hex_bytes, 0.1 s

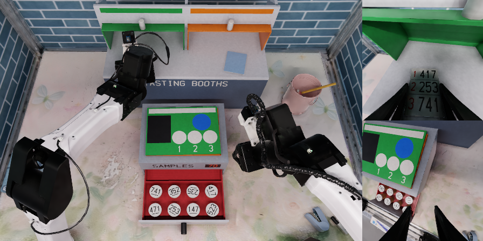R 156 686 252, -31 89 33, 93 20 32, 45. L -141 668 537, -13 48 87, 99 0 15, 59. Camera 867, -1 89 45, 100 1 0

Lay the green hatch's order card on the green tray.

80080080080080080082F8638047C7800800800685
